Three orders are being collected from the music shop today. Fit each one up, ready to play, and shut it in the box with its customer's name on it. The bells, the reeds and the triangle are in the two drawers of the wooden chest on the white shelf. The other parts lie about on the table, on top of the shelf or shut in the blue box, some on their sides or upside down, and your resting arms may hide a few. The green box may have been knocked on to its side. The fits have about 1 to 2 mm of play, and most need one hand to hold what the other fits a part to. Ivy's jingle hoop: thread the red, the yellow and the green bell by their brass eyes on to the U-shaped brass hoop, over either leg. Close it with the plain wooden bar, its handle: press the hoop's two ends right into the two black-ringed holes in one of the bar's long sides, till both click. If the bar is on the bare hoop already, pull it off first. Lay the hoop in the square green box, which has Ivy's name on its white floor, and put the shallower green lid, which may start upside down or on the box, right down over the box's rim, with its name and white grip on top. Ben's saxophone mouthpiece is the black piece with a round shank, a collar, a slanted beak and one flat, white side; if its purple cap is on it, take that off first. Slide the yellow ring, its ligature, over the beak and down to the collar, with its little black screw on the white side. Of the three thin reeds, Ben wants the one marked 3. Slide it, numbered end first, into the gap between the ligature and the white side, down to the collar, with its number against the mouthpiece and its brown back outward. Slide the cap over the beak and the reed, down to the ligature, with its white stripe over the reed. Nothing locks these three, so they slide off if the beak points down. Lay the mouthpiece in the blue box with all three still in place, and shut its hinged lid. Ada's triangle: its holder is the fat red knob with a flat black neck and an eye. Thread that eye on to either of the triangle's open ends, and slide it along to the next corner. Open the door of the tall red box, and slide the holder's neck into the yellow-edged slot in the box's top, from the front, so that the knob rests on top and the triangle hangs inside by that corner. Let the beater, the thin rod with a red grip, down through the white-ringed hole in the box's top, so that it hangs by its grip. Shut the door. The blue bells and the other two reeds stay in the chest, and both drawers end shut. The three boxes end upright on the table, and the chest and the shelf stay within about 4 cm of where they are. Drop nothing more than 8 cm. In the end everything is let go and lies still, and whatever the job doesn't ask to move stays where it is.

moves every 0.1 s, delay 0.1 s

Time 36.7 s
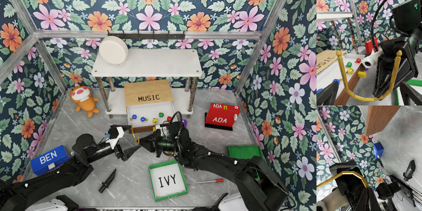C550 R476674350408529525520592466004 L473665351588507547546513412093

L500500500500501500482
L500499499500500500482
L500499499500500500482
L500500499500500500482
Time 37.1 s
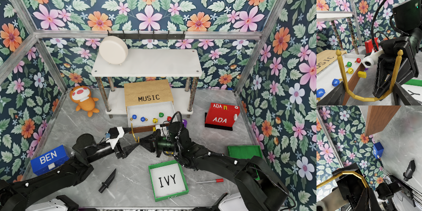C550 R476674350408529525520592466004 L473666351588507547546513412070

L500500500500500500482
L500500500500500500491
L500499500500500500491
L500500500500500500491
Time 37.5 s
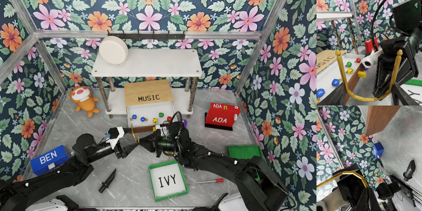C550 R476674350408529525520592467004 L473666351588507547546513412069

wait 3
R500501500500500500524
R500501500500500500524
R500500500500500500517
R500500500
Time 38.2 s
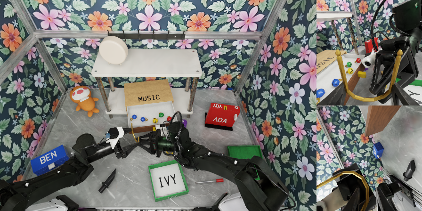C550 R476674350408529525520592467026 L473666351588507547546513412069

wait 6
R509503494501497498500
R517506487501494495500
R530508489510490490500
R537511494518486486500
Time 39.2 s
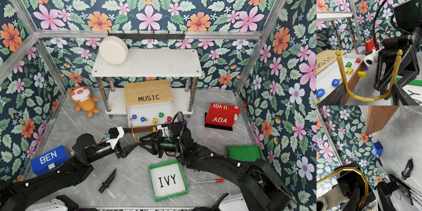C550 R479673349407529524522593470026 L473666351588507547546513412069

R540515506527483481500
R539516513532480478500
R537509520536478478500
R535507523537478478500
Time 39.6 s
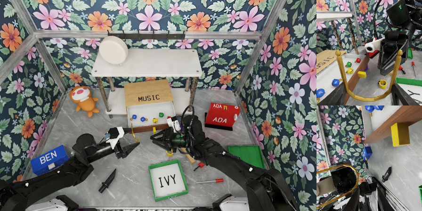C550 R493675355411538525539592499026 L473666351588507547546513412069

R535510523536478478500
R536512523535479477500
R536509525535479477500
R536507526535479478500
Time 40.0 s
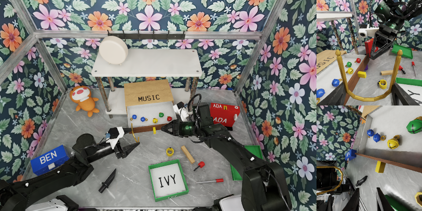C550 R505674368417547530555573540026 L473666351588507547546513412069

R535506526534479478500
R536507528534480478500
R536507529534482477500
R537506532535483477500
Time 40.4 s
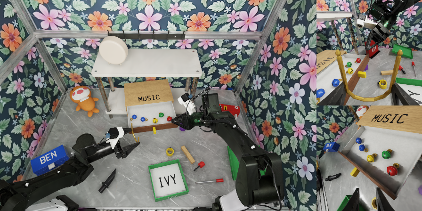C550 R517673380422551536558538572026 L473666351588507547546513412069

R536507535534486478500
R535507538532488480500
R517521526520493487500
R500532516509497494500
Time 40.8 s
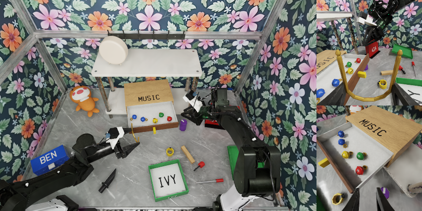C550 R529674392428552546553498585026 L473666351588507547546513412069

R491537501499498499500
R489540492492498500500
R492529493491499501500
R495519495493499501500
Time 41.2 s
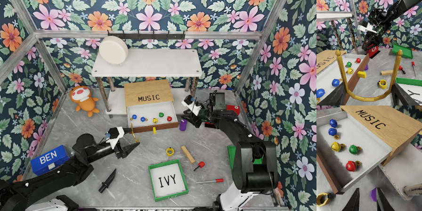C550 R529682393429552548551491585026 L473666351588507547546513412069

R497513497493500501500
R497513496493500501500
R497514495492500501500
R497514495492500501500
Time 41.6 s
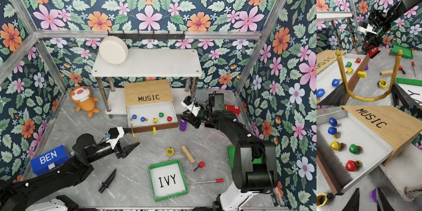C550 R528682393430552548551490585026 L473666351588507547546513412069

R497513495493500501500
R498509495494500501500
R499505496496500501500
R499503497
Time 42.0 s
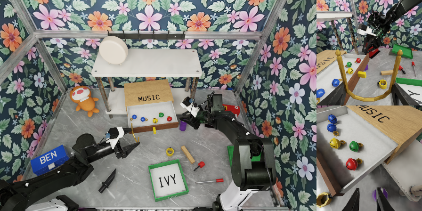C550 R528685393429554546551495586026 L473666351588507547546513412069

R499502498
hold
hold
hold
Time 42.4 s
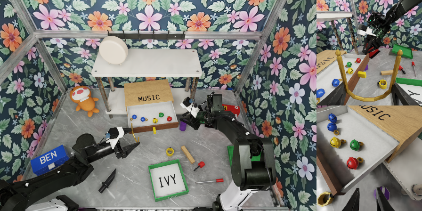C550 R528686392429555545552496586026 L473666351588507547546513412069

hold
R495499500500500501491
R491498501501501501491
R488497501501501500484
R488496503502502500487
R491494504503504499490
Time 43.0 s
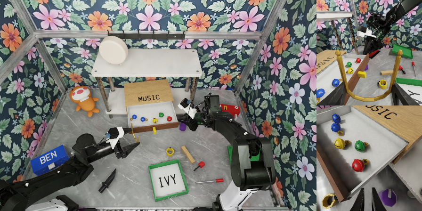C550 R524687391428555543551499586007 L473666351588507547546513412069

R493494504504506499500
R492492502504506499500
R490488499505505500500
R487484498506504501500
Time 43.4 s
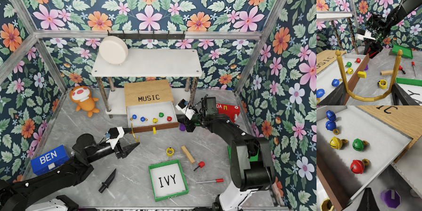C550 R523689391432557546556500583000 L473666351588507547546513412069

R484484496506503502500
R481484494505503502500
R479484492505502503500
R476484491505501503500
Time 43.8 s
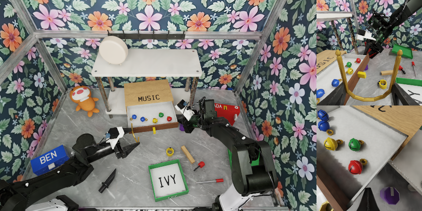C550 R523690390438558552563498578000 L473666351588507547546513412069

R475483491505500504500
R475482491505500504500
R475481491505500505500
R474481489506498505500
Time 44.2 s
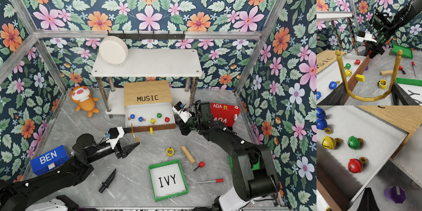C550 R520690388442560555567498574000 L473666351588507547546513412069

R473481488506495505500
R476480491506494505500
R480480494506494505500
R482479496506494505500
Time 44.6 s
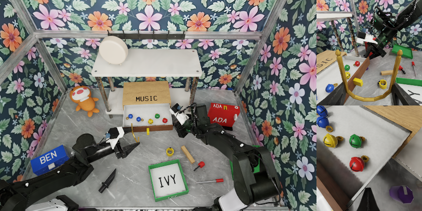C550 R517691386443560556569498573000 L473666351588507547546513412069

R483479496506494505500
R483479496507494505500
R483479496507494505500
R483479496507494505500
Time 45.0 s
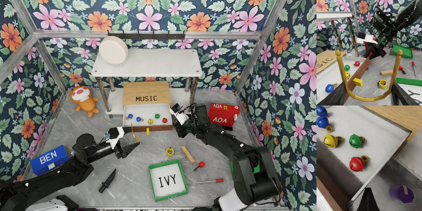C550 R517691386443560556569498572000 L473666351588507547546513412069

R483479496507493505500
R485480497506494505500
R489482500506495504500
R493485502505497504500
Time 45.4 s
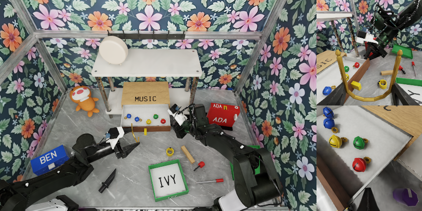C550 R515689384441559555567498574000 L473666351588507547546513412069

R495486503505497503500
R495487503505498503500
R496488503505498503500
R497489504504498502500
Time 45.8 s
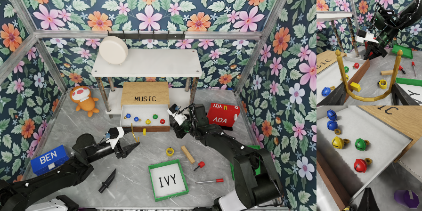C550 R514688384439558555566498575000 L473666351588507547546513412069

R497490504504499502500
R498492504503499501500
R499493504
R500495504
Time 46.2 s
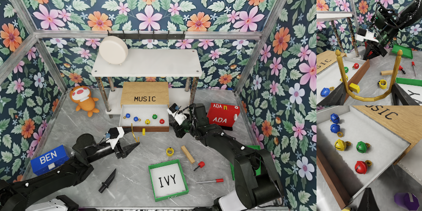C550 R513687384438556555565498576000 L473666351588507547546513412069

R500496503
R501497503
R504502503
R506507503498503497500
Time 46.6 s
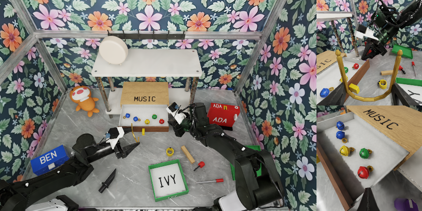C550 R511684384434551554562497578000 L473666351588507547546513412069

R511509505497505496500
R513510506497506496500
R512510505497506496500
R509510504497505496500
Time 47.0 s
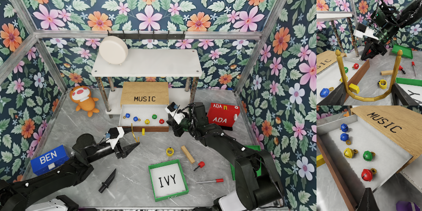C550 R510683384433551554561497579000 L473666351588507547546513412069

R508509503498504497500
R506507502498503498500
R504507501
R502506500
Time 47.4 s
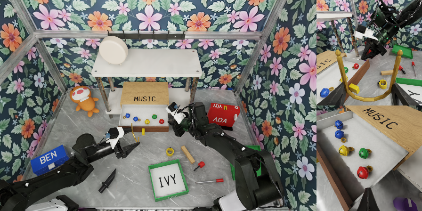C550 R512684385436554556564496577000 L473666351588507547546513412069

R500503499
hold
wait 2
R501498495496501500538 L504498492500507498490
R504496491492502499538 L509497485501513497490
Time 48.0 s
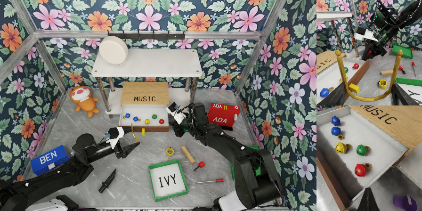C550 R513686385438555556565496576007 L473665351588507546545513412069

R500492487483507499523 L514501479500521496490
R494488482476512498500 L516505475499525495490
R488488484471520496500 L518511473497528495490
R485494485467526493500 L519513471496530495490
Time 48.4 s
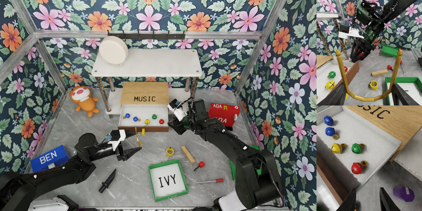C550 R513682384444563553572505570036 L477668347595505530529511405069

R486505485465531489500 L517513475496526496490
R489514484464533485500 L515512481496521497490
R492513482467535480500 L510507487497514498490
R494507482471536477500 L508506491497510499490
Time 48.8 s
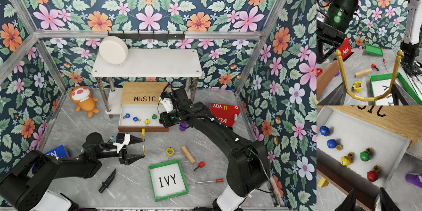C550 R504679383462581544587516547036 L482675343600504508508504400069

R491501483477534474500 L505504494497506500490
R490499483482532473500 L503504496497503500490
R484502490490525478500 L502505497497502501490
R481505496495519483500 L502505497497501501490
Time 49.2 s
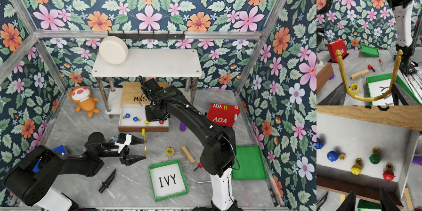C550 R493676383488593535598506519036 L483675342600503503503504400069

R491511500498511489500 L501506498496501501490
R498514504499505494500 L501506498496501501490
R508512499498502495500 L501506498496501501490
R507507499499501496500 L501505498497501501490
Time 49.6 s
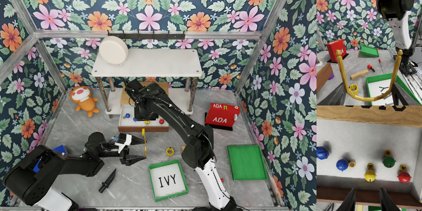C550 R485678384497594534600500510036 L483675342600503502502503400069

R506505499500501496500 L501503498
R506505499500501496500 L500502499
R506505499500501496500 L500502499
R506504499500501497500 L500502499
